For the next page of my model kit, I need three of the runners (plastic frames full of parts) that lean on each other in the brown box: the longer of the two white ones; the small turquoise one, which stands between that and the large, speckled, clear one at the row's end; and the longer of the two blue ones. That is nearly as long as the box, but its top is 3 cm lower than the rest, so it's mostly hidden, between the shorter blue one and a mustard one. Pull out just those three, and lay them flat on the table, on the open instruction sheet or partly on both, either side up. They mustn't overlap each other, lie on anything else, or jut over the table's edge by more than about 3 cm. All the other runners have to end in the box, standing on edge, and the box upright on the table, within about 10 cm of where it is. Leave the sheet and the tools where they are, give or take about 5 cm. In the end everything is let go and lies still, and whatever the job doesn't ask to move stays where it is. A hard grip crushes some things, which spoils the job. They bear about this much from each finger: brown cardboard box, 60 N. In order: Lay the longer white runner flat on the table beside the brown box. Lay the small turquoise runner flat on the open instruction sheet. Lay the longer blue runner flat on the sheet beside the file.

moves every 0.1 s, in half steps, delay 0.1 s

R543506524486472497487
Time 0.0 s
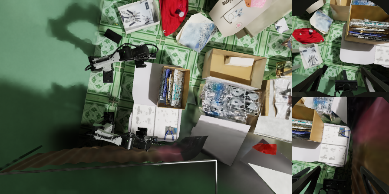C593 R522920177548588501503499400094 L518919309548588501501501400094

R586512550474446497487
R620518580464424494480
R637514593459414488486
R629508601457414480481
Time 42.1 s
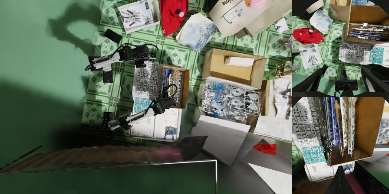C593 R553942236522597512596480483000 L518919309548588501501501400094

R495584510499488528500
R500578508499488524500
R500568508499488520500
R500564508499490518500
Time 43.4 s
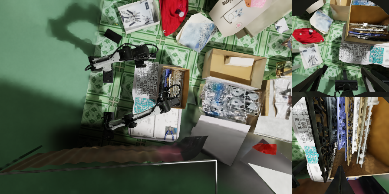C593 R553956236506599511599495487000 L518919309548588501501501400094

R500502504
R502494502
R502492500
R502492500
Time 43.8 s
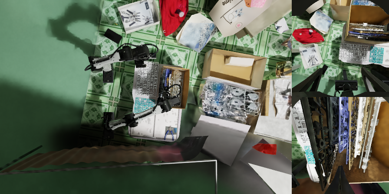C593 R553958236504599511599497489000 L518919309548588501501501400094

R502492500
R502492500
R502492500
R502492500
R502492500
R502494500
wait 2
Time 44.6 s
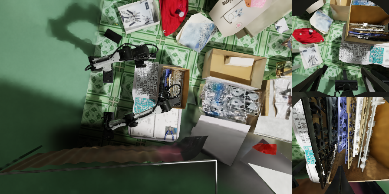C593 R553957237505599512599496489000 L518919309548588501501501400094

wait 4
R498508498
R498514498498502504500
R498520498
R498526498498500506500
R498530498498500508500
R498530500498500508500
R498536500496500508500
R498538500495500510500
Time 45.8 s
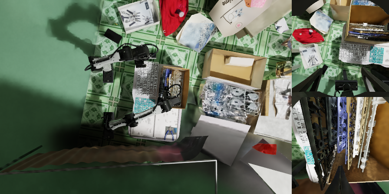C593 R554958237505599512599497489000 L518919309548588501501501400094

R498540500495500510500
R498542498495500510500
R498538498495500510500
R498530498498500508500
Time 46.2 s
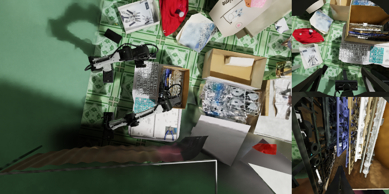C593 R554961237502599510599499489000 L518919309548588501501501400094

R498526500498500506500
R498522500
R498518500
R498518500
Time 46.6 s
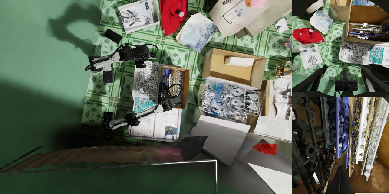C593 R554963237501600510599500489000 L518919309548588501501501400094

R504518498500502502515
R510518499500502500515
R516516499500502498511
R516514497
R518510497502504496514
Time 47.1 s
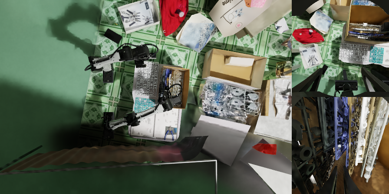C593 R554964237501600510599500489014 L518919309548588501501501400094

R522504497502504492514
R526500497505504490508
R522500497504504492500
R522506497502502492507
